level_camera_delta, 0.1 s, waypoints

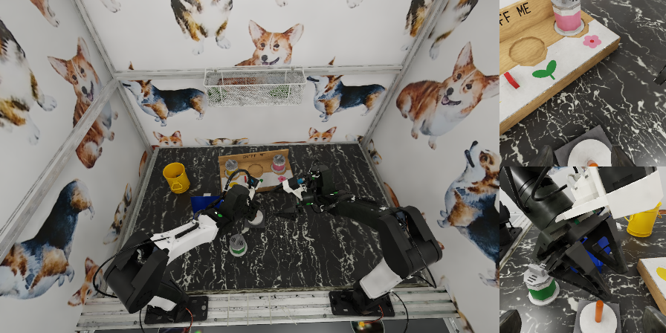R 81 706 420, -98 21 -6, -6 -1 100, 90. L 5 747 453, 44 59 68, 83 0 -55, 47. Camera 878, -1 77 64, 100 1 0

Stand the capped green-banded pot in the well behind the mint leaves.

R500500500500500501501 L461503439505492497501
